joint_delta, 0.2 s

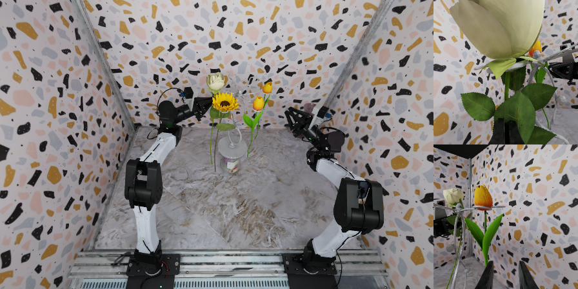R joints -5 99 65 68 -47 26, 463 -227 398, 64 68 37, 72 -69 2, 28. L joints -10 119 100 48 57 -13, 515 83 410, 34 -90 28, -89 -40 -21, 4. Camera -124 88 885, 65 -3 -76, -1 -100 3

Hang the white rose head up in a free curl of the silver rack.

R500500500500500500501 L501503507494496499496
